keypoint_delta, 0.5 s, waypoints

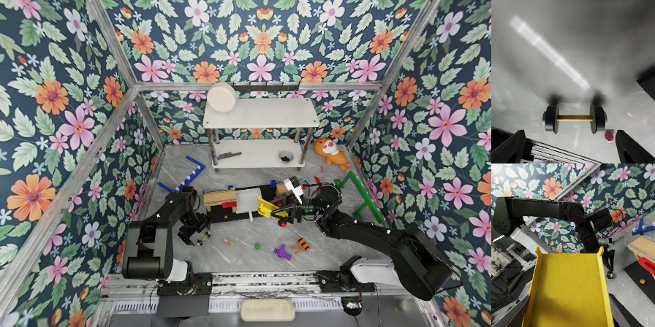R 98 654 322, -100 -1 -6, -6 59 80, 68. L -190 860 298, 21 96 -17, 65 -1 76, 86. Camera 908, 0 78 63, 100 0 0

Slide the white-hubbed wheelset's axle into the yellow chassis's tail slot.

R500499500499510514501490488 L506527499503500507498502499
